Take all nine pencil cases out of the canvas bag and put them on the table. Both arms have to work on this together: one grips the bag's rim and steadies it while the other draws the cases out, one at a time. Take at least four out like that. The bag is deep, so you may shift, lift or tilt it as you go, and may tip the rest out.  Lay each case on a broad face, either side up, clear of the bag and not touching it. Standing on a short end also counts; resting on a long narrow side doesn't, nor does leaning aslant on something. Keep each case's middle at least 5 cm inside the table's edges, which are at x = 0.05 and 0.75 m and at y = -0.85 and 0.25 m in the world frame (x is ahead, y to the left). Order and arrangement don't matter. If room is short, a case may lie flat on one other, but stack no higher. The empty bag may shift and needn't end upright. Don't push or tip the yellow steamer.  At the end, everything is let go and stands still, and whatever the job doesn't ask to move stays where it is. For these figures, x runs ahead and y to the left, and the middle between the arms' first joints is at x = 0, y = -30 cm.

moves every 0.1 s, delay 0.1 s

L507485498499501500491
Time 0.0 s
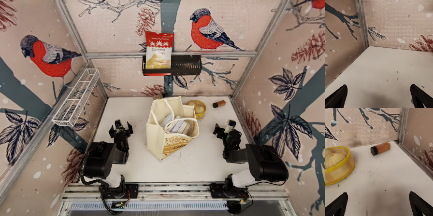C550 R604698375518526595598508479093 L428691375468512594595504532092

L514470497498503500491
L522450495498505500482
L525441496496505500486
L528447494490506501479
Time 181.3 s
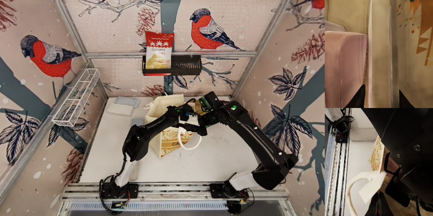C550 R528649336437577504503497600004 L533696355527596500577478440037

L490489504503498501490
L490489505503498501490
L490490504503498501490
L491490503502498500490
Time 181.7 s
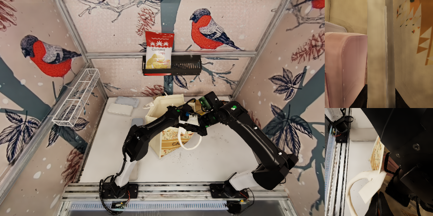C550 R528649336437577504503497600004 L532696355527596502577480439030

L492490502501497500490
L493491501500497499490
L494491500500497499490
L493491500500497499495
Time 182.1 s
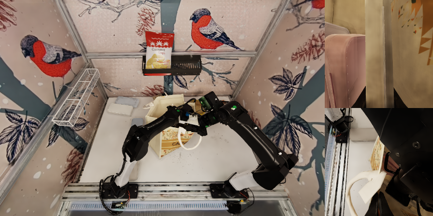C550 R528649336437577504503497600004 L532695356526597503576482438027

L493491500500497499495
L493491500500497499495
L494491500500497499505
L493491500500497499500
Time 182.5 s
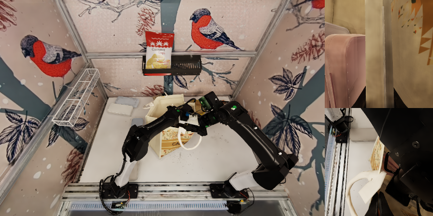C550 R528649336437577504503497600004 L532695356526597503576482438027

L494491500499497499500
L494491500499497499500
L494491500499497499500
L494491500499497499500
L494491500499497499500
L494491500499497499500
L494491500499497499500
L494491500499497499500
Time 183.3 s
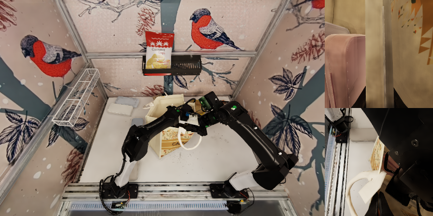C550 R528649336436577504503497600004 L532695356526596503576481438027

L495492500
L496495500
L498499500
hold
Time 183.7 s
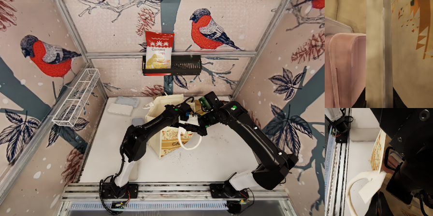C550 R528649336436577504503497600004 L530693356528596503578479441026

L500503502
L500503502
L500502502
L500502502
L501502502
L500502501
L500502502
L501502502
L501502502
L500502502
L497501500
L494499498
L491497496
L489495495
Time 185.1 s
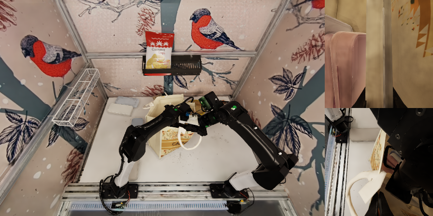C550 R528649336436577504503497600004 L529692355528596502578479441026

L489491497
L489489500501500500500
L489485503500500499500
L489483504
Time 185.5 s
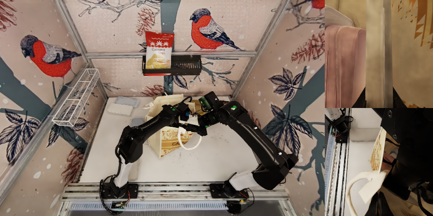C550 R528649336436577504503497600004 L527690353528596502578478441026

L489481505500501499500
L489478507500501499500
L491482507
L494487506
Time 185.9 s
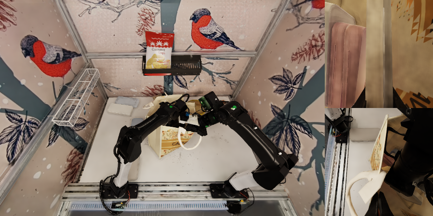C550 R528649336436577504503497600004 L524685353531595499578474442026

L496494504
L497496504
L498496505
L498496504
L498496505503501501500
L498496505503501500500
L498496505503501500500
L498496505503501501500
L498496505
L499497505
L499496505
L499496505
L499496505
L499497505503501500500
L499497505
L499497505
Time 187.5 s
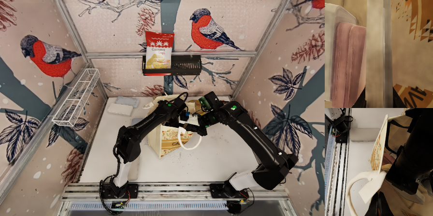C550 R528649336436577504503497600004 L523684353531595498577474442026

L499497505
L499497505
L499497505
L499497505
L499497505
L499497505
L500497504
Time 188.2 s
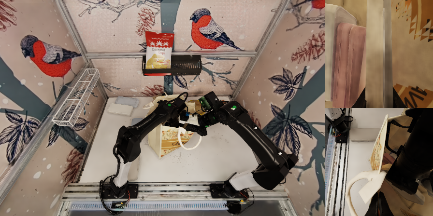C550 R528649336436577504503497600004 L523684354531595498577474442026

L494498506498501499500
L488499507494503498500
L482499508488504496500
L478505506482506496500
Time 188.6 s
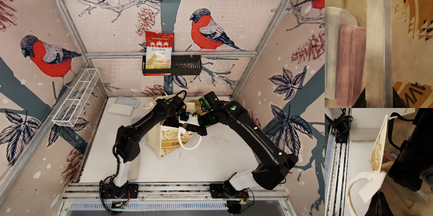C550 R528649336436577504503497600004 L521681355534594496575471441026

L479509503478503495500
L480514499475500495500
L486510496475493497500
L492504495476487498500
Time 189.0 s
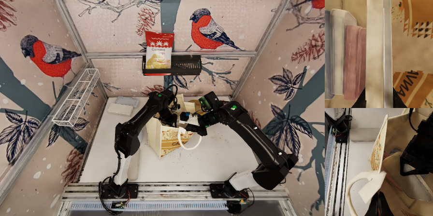C550 R528649336436577504503497600004 L516677359544588483570455444026

L500500495478482500500
L507497495479478501500
L514496497481475503500
L520494498482474503500
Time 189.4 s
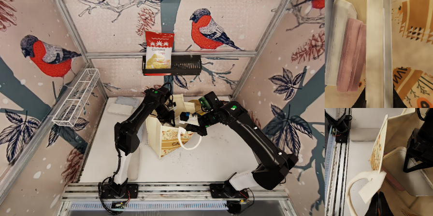C550 R528649336436577504502497600004 L514672359549584478576446462026

L525494498483473503500
L529494497483474502500
L532492495484475501500
L533490494485476499500
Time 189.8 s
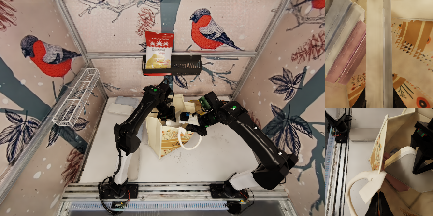C550 R528649336436577504502497600004 L516666361551585486584448486026

L529489493486475498500
L524488493486475498500
L519483495490475496500
L516472497494475493500
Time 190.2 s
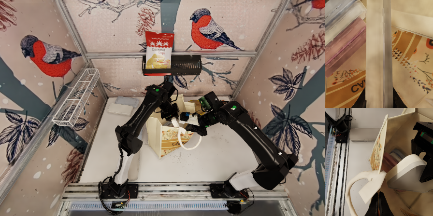C550 R528649336436577504503497600004 L521661361552585493585450516026

L511465496498476492500
L507460496501476491500
L503460494504477492500
L501462493506478492500
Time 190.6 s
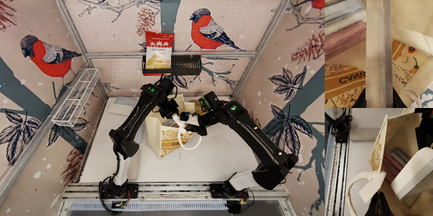C550 R528649336436577504503497600004 L520652361554584506577448536026

L498463495509480493500
L496463498511481494500
L493462504514481495500
L491463508515482496500
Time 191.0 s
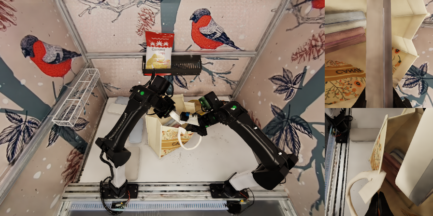C550 R528649336436577504503497600004 L513638358553580529564440548026

L487463510516482496500
L484461511518482495500
L479459515518481494500
L476461518518480494500
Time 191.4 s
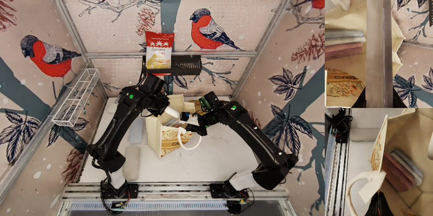C550 R528649336436577504503497600004 L503627360544574551554433551026

L474472523515481495500
L474482528513482496500
L476490528510484497500
L478495529509486497500
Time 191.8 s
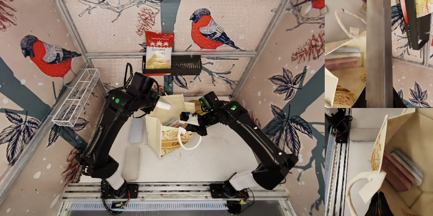C550 R528649336436577504503497600004 L490619363532566568543426552026

L479497529508487496500
L476500530508487496500
L488497525507492496500
L489500525507493497500
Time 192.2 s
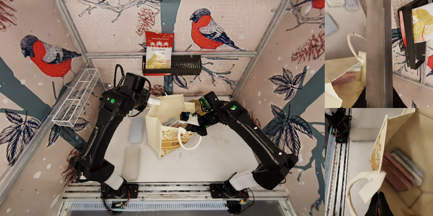C550 R528649336436577504503497600004 L479620369519564575535425555026

L488503526507492497500
L481509528506490498500
L487505525506493498500
L489506526506493498500
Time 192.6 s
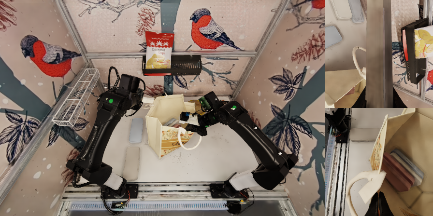C550 R528649336436577504503497600004 L468624374507563577528425559026

L488509526506493498500
L482516528505491499500
L489511524505494498500
L490512525506495499500
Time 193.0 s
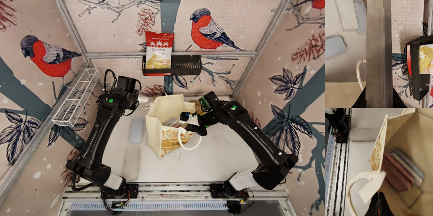C550 R528649336436577504503497600004 L459630379496564577523425563026

L489514525506495499500
L483520527506493500500
L489514524505495500500
L491514524506495500500
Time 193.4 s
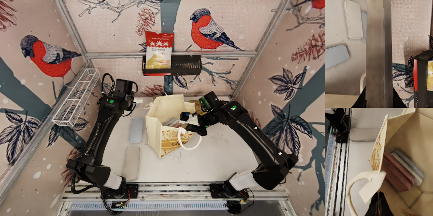C550 R528649336436577504503497600004 L451638382488564576518427565026

L490516525506495500500
L484526527505493501500
L489520524504495501500
L490520525505495501500
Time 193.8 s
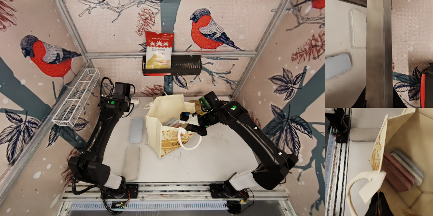C550 R528649336436577504503497600004 L444645386479564574514427567026

L490522527505495501500
L486532528503494502500
L483538529502493502500
L484540530502493502500
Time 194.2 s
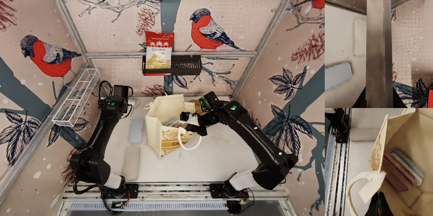C550 R528649336436577504503497600004 L436652389471563572511427568026

L489534528503495502500
L489534527503495502500
L488534526503495502500
L485538526503495502500
